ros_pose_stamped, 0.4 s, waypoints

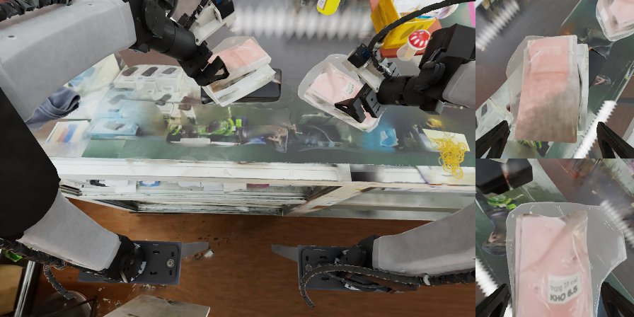R 398 -259 63, 50 42 -75, 78 -60 18, 93. L 426 69 130, 35 -49 -80, -83 -56 -2, 92. Camera 55 1 565, 31 2 -95, 3 -100 -1
right_pose: {position: {x: 0.3984, y: -0.2593, z: 0.0634}, orientation: {x: -0.826, y: -0.442, z: -0.343, w: 0.074}}
right_gripper: {position: 0.0929}
left_pose: {position: {x: 0.4263, y: 0.0691, z: 0.1299}, orientation: {x: 0.837, y: -0.446, z: 0.284, w: 0.139}}
left_gripper: {position: 0.0921}

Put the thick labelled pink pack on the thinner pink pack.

right_pose: {position: {x: 0.3992, y: -0.2600, z: 0.0693}, orientation: {x: -0.823, y: -0.443, z: -0.349, w: 0.067}}
right_gripper: {position: 0.0932}
left_pose: {position: {x: 0.3751, y: 0.1242, z: 0.1404}, orientation: {x: 0.827, y: -0.458, z: 0.295, w: 0.136}}
left_gripper: {position: 0.0932}
